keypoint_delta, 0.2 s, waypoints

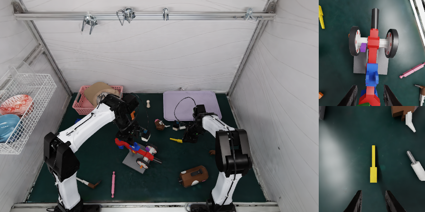R 145 841 481, -40 91 12, 30 0 95, 37. L -119 719 398, 27 95 -14, -40 -2 -92, 38. Camera 900, 0 76 65, 100 0 0

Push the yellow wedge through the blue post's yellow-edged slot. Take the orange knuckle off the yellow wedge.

R500500500501500504499500496 L494495529504506515460506538
